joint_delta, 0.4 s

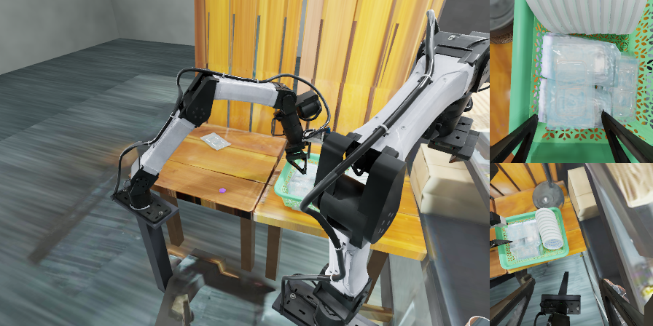R joints -13 76 100 -85 -6 -11, 270 -352 311, 50 0 -87, -1 -100 0, 92. L joints -37 132 118 -57 16 31, 393 -47 81, 9 -40 -91, -95 -31 4, 87. Camera -360 -354 641, 66 48 -58, 59 -81 0

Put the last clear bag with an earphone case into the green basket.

L580264230628361200504
